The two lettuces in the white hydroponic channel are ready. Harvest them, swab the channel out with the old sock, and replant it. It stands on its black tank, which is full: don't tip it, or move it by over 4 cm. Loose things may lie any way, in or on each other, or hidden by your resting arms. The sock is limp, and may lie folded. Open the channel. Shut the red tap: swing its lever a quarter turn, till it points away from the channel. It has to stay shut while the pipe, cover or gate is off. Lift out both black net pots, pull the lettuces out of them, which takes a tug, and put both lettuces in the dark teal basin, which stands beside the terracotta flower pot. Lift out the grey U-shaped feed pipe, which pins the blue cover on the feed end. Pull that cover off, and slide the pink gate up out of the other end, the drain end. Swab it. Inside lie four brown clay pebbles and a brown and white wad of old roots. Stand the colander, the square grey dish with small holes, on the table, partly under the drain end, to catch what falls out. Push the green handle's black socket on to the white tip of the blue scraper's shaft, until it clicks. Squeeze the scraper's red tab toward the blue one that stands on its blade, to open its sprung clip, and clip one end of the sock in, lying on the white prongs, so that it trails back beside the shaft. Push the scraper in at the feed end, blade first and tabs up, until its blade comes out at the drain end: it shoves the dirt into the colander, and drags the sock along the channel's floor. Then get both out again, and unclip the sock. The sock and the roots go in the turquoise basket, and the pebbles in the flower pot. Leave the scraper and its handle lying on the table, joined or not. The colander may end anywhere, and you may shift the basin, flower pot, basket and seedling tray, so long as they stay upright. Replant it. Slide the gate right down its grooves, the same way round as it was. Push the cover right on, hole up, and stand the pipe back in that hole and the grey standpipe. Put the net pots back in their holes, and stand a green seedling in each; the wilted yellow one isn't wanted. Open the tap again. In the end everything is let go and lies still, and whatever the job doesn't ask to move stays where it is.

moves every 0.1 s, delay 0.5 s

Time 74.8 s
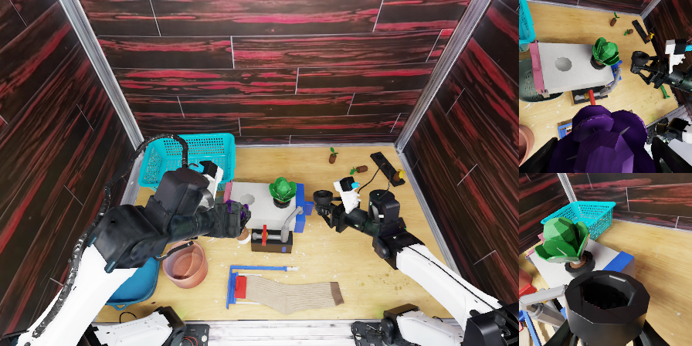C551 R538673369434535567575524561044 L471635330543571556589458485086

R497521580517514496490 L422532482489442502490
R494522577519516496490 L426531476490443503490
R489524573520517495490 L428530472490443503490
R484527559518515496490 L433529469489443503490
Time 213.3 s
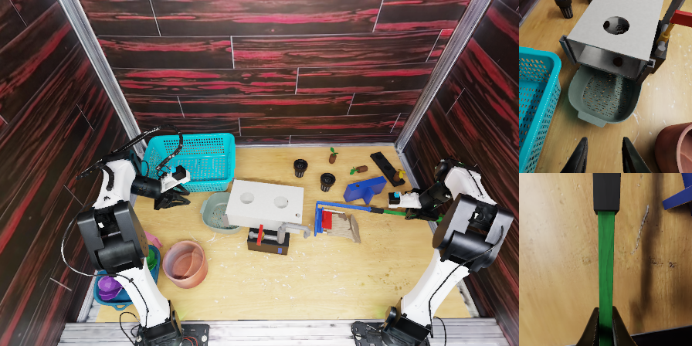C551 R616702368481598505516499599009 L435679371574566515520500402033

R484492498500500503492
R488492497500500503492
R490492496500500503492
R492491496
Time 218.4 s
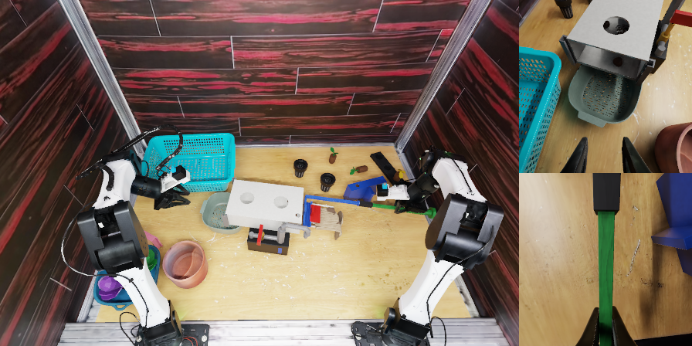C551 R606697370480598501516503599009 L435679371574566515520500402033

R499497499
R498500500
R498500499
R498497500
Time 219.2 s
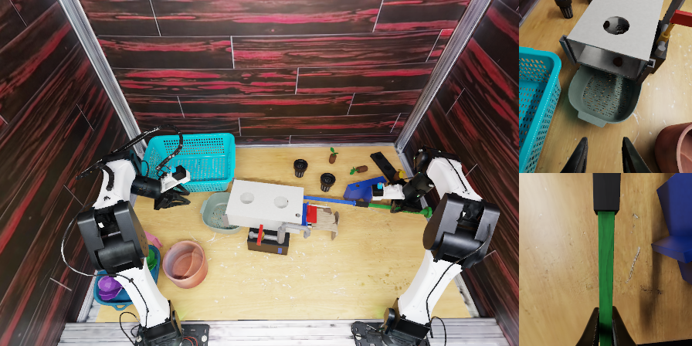C551 R603699371481598500516503599009 L435679371574566515520500402033

R487496502501501499492
R485496502
R482496503
R482496503
R485496502
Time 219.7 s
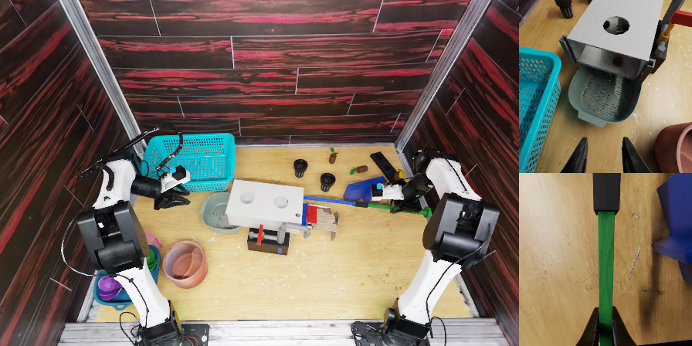C551 R603699371481598500516503599009 L435679371574566515520500402033

R492495501
R493494500502502499492
R490494501503501499492
R489494501503501499492
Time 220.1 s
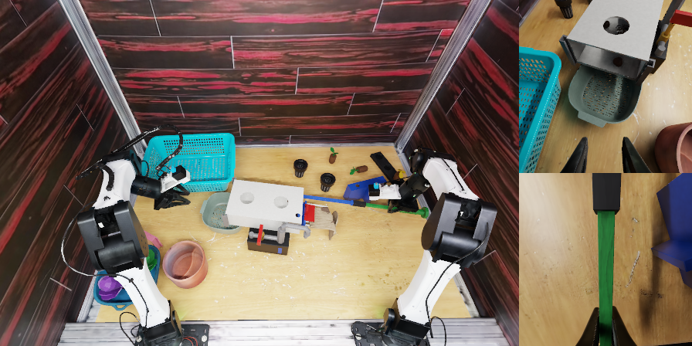C551 R600699371482598500516503599009 L435679371574566515520500402033

R490493502503501498492
R491492502503501498492
R492493502503501498492
R492493501502501498492
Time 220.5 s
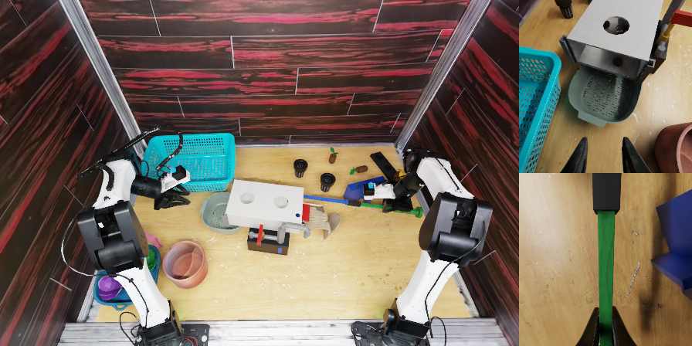C551 R596700372481598499517504599009 L435679371574566515520500402033

R492493501
R491493501502501498492
R491493502503501498492
R491493502503501498492
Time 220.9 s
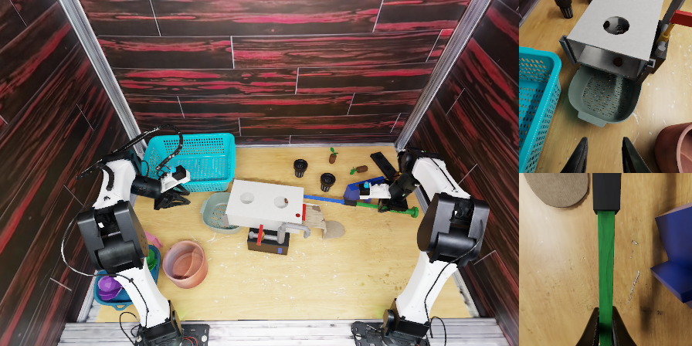C551 R593700372481598499517504598009 L435679371574566515520500402033

R492493502503501498492
R493493501503501498492
R493493501503501498492
R492493501503501498492
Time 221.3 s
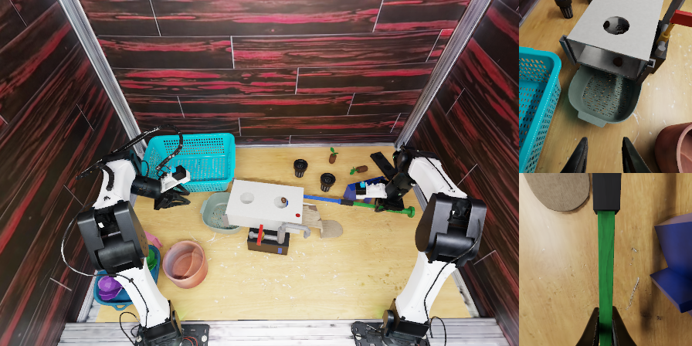C551 R591700373481598499517504598009 L435679371574566515520500402033

R491493502503501498492
R491493502503501498492
R492493502
R492494502
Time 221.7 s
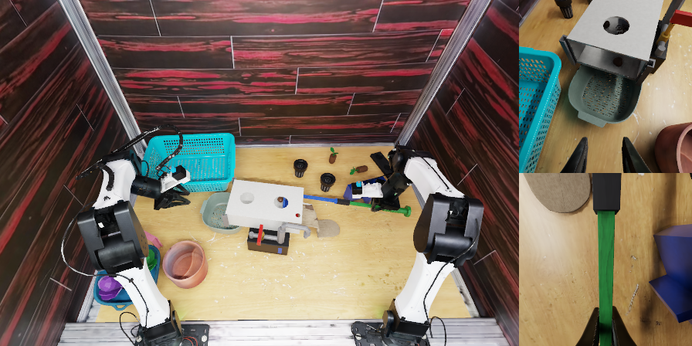C551 R588700373481598499517504598009 L435679371574566515520500402033

R492494502
R493494502503501498492
R493494502
R493494502
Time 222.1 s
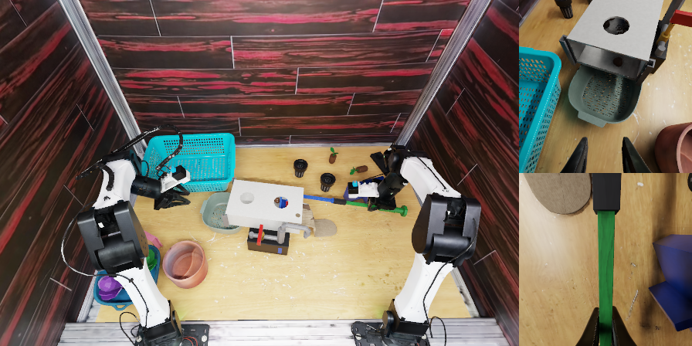C551 R585700373481598499517504598009 L435679371574566515520500402033

R492494502
R491494502502500498492
R491494502502500498492
R492494502502500498492
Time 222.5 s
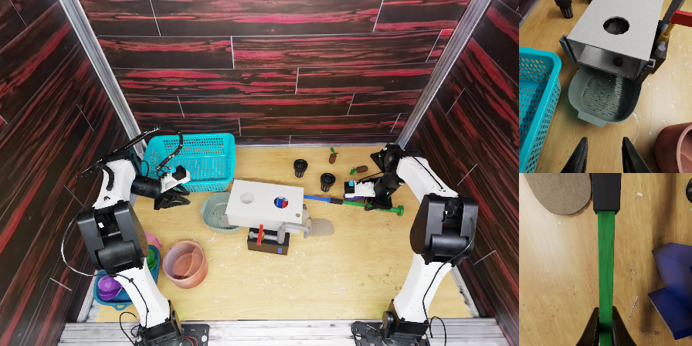C551 R582700374481598499517504598009 L435679371574566515520500402033

R492494503503500498492
R493494503503500498492
R493494504503500498492
R492494504503500498492
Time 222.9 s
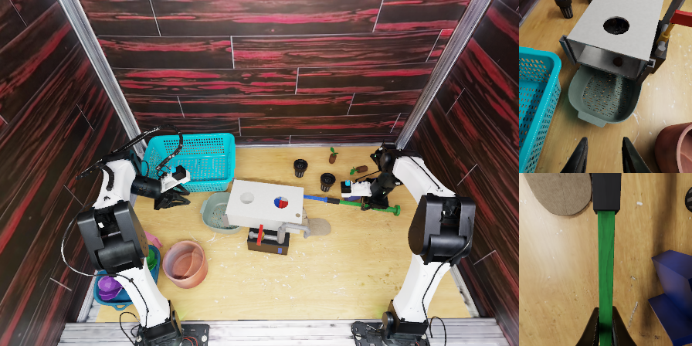C551 R579700374481598499517504598009 L435679371574566515520500402033

R492494504503500498492
R491494505503500498492
R491494505503500498492
R491494506503500498492
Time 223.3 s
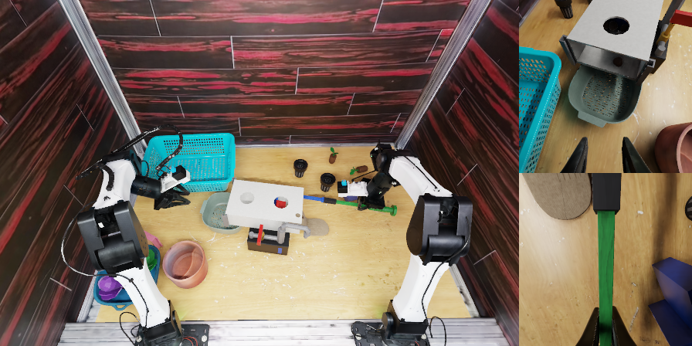C551 R576699374480598499517505598009 L435679371574566515520500402033

R491494506503500498492
R493494506503500498492
R493494507503501498492
R493495507503501498492
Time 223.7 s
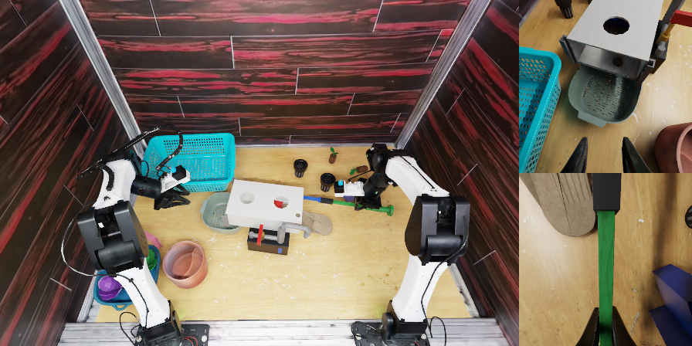C551 R574699374480598499517505598009 L435679371574566515520500402033

R492495507503501498492
R492496507503500498492
R492496508503500498492
R492497508503500498492
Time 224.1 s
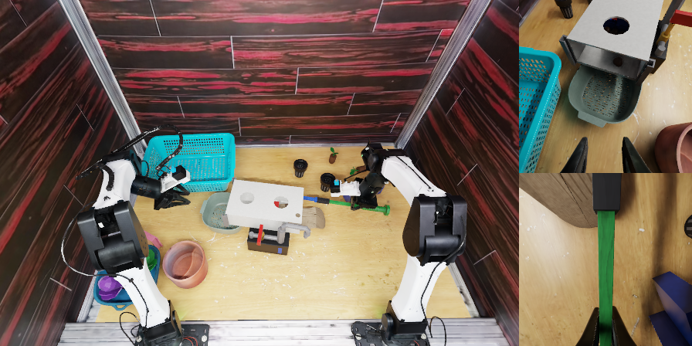C551 R570699374481598499517505598009 L435679371574566515520500402033

R491497508503500499492
R492498508
R492498508
R491498509
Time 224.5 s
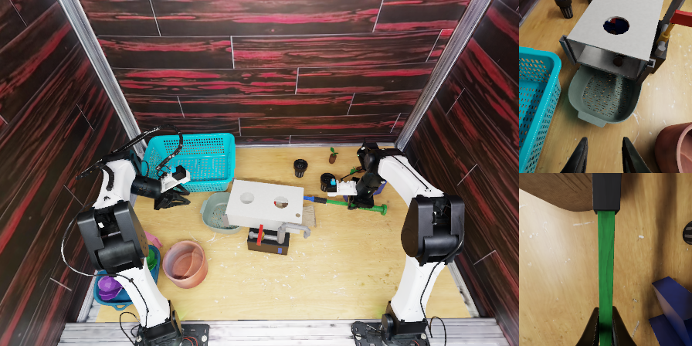C551 R568699374481598499517504598009 L435679371574566515520500402033

R490498509
R489499509
R489499509
R489499509
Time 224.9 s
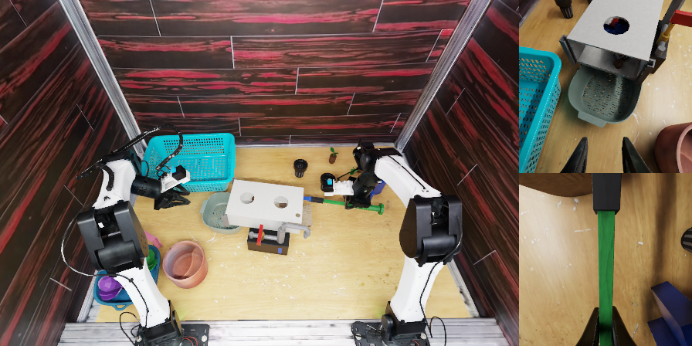C551 R566698375482598499517504598009 L435679371574566515520500402033

R490499510
R491499509
R491499509
R490499509
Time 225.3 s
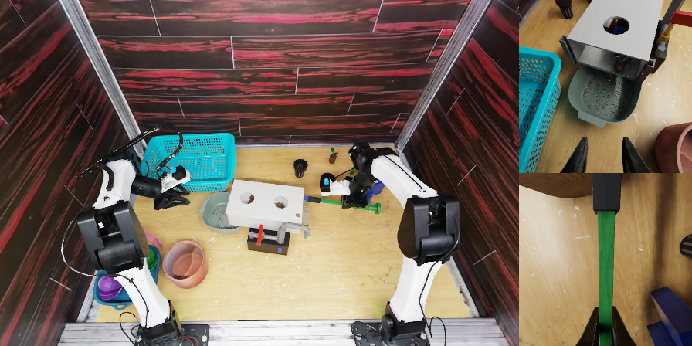C551 R563698375482598499517504598009 L435679371574566515520500402033

R489498510
R489499510
R489499509
R489499508
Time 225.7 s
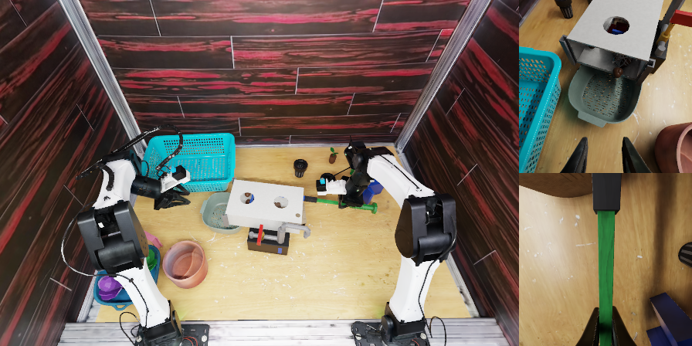C551 R560698375482598499517504598009 L435679371574566515520500402033

R489499508
R490499508
R490499508
R489499508
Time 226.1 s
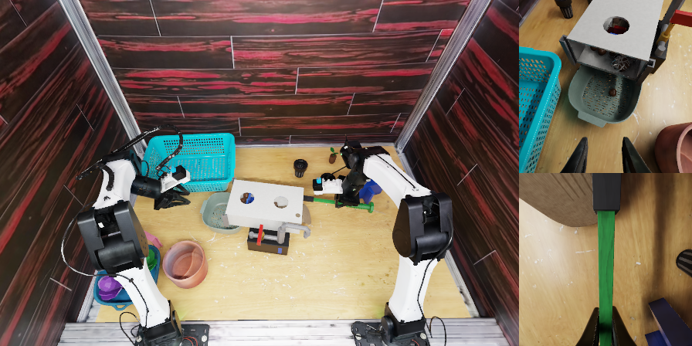C551 R557698376482598499517504598009 L435679371574566515520500402033

R489499509
R488499508
R489499508
R489499508
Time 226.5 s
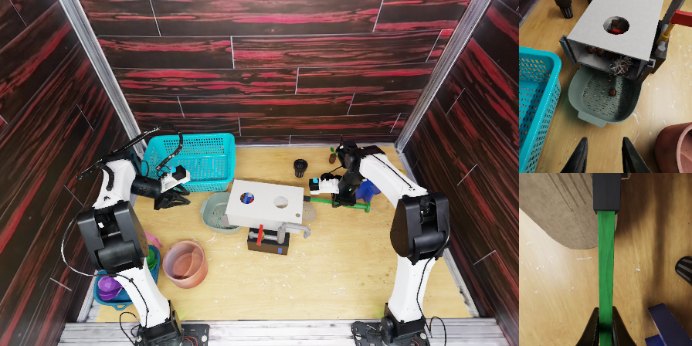C551 R555698376482598500517504598009 L435679371574566515520500402033

R489499508
R490499507
R490499507
R490499507
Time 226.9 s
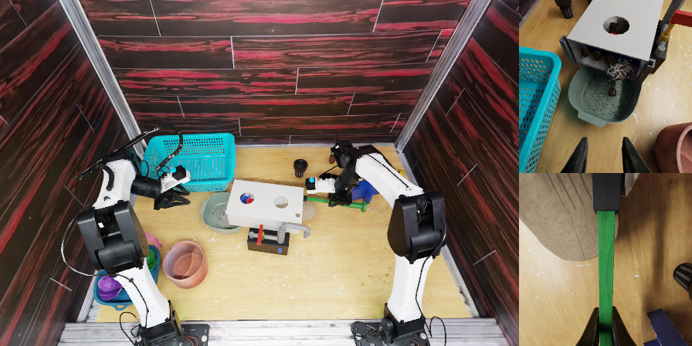C551 R551698377482598500517503598009 L435679371574566515520500402033

R489499507
R489499506
R489499506
R489499506
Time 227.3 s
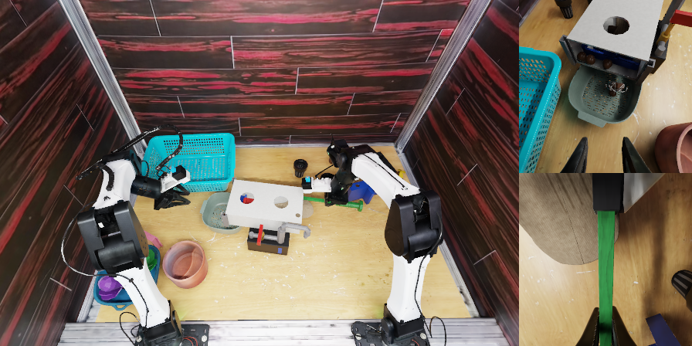C551 R549698378482598500517503598009 L435679371574566515520500402033

R489499506
R490499506
R490499505
R490499505
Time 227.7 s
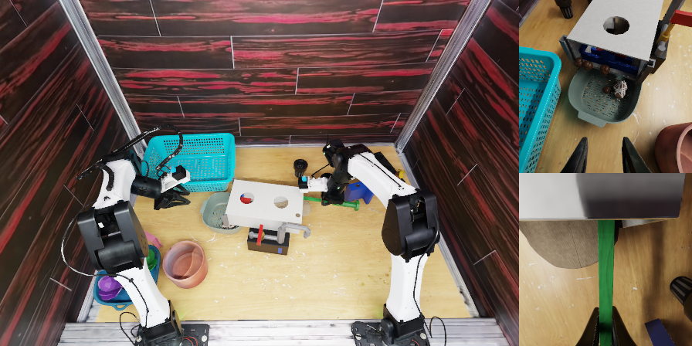C551 R546698378482598500517503599009 L435679371574566515520500402033

R489499505501500501492
R489499506
R489499506
R488499505
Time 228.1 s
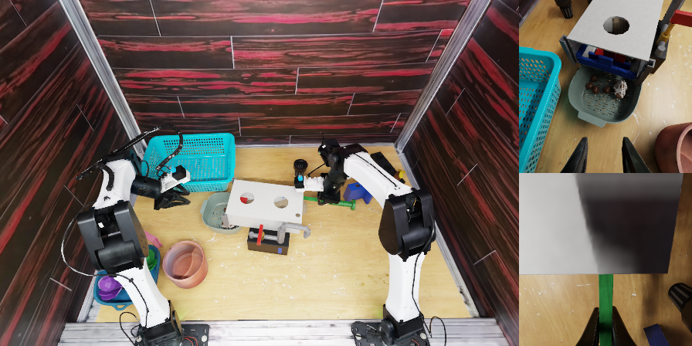C551 R543698379482598501517503599009 L435679371574566515520500402033

R487499505
R489499504
R489498505
R489498505501499501492
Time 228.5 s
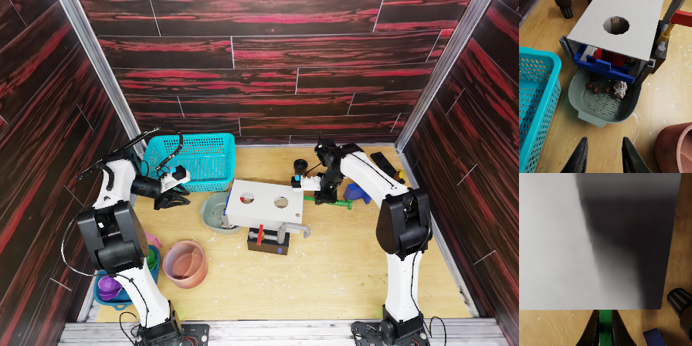C551 R541698379482598501517502599009 L435679371574566515520500402033

R488499506
R487499506
R487499505
R490498504
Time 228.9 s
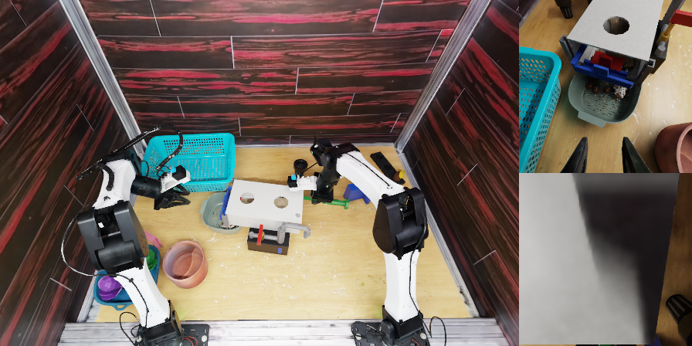C551 R538698380482598501517503599009 L435679371574566515520500402033

R493499504
R496498504
R497498504
R497499504
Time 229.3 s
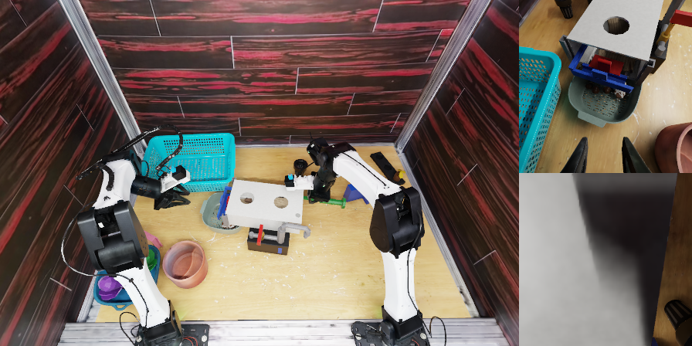C551 R535698381482598500516502599009 L435679371574566515520500402033

R496499504
R497499504
R497499503
R498499502
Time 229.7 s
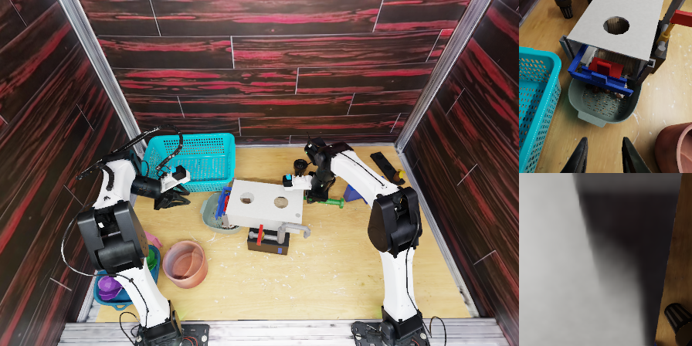C551 R534698381482598500516503599009 L435679371574566515520500402033

R498499501
hold
hold
hold
hold
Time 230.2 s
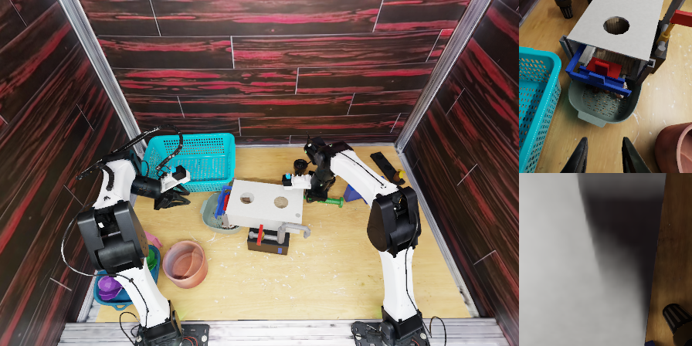C551 R534698381481598501516502599009 L435679371574566515520500402033

R504499500 L500507498489491503500
R508498500500499499492 L499514495479482507500
R515498499 L501521491469473511500
R521497498500499498492 L503522487464467514500
R529497497 L502519487464461516500
R536497495 L500517489465456517500
R544495493501498498492 L498517491467452518500
R550492491502498497492 L497517493469449519500
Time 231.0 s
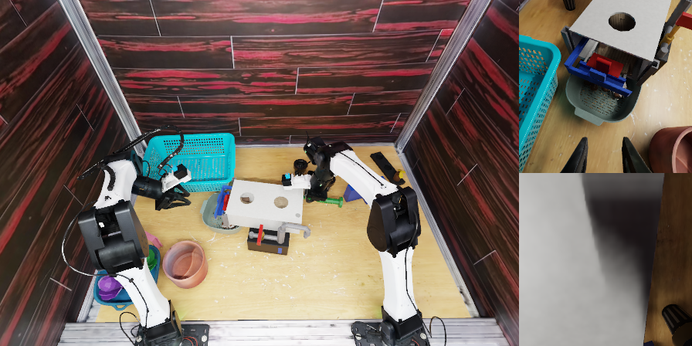C551 R533698381481598501516502599009 L435681370571569514528490405033

R556491490503498497492 L496515495473447519500
R558491490503497497492 L495513497476444519500
R561492489503497496492 L494511499481442519500
R561492489503497496492 L493510501484440519500
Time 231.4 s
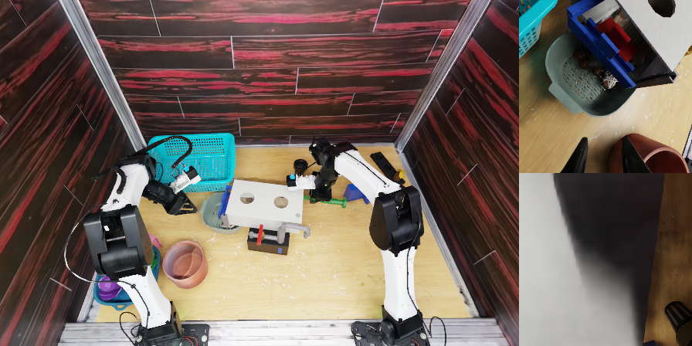C551 R539700381480598498515505599009 L439688365557582506563461433033

R561492488503497497492 L494508503488440518500
R561492487503497497492 L494506505492439517500
R559492485502496497492 L496504504495448514500
R558492484502497497492 L498501503498457511500
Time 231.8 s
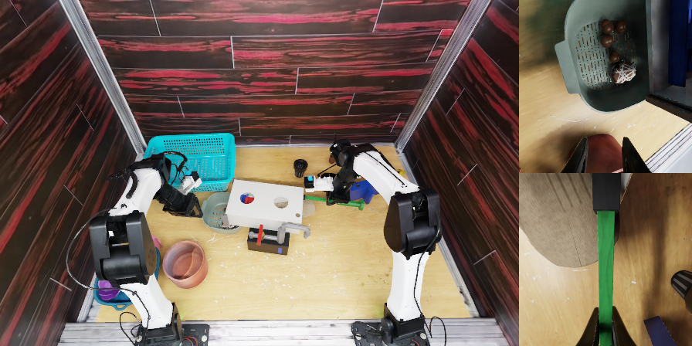C551 R555699378480598498515505599009 L441693362540591504590461483033

R557492482501497497492 L496499505501471508500
R556492480500498497492 L494498504502482506500
R555491479500498498492 L492497504503489505500
R554490478 L492497504504494505500
